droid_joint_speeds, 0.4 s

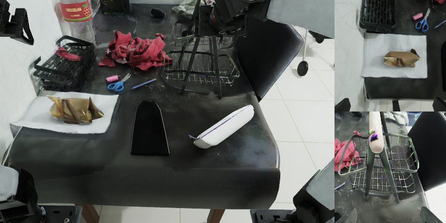R joints 39 89 88 -41 37 24, 389 -127 306, 84 -10 -53, -7 -100 7, 74. L joints 14 76 99 -83 7 11, 278 357 318, 50 0 -87, 1 -100 0, 95. Camera -184 -3 560, 71 1 -70, 2 -100 1

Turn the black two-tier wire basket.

[-0.09, 0.12, 0.13, 0.16, -0.14, -0.19, 0.35, 0.00, 0.00, 0.00, 0.00, 0.00, 0.00, 0.00]
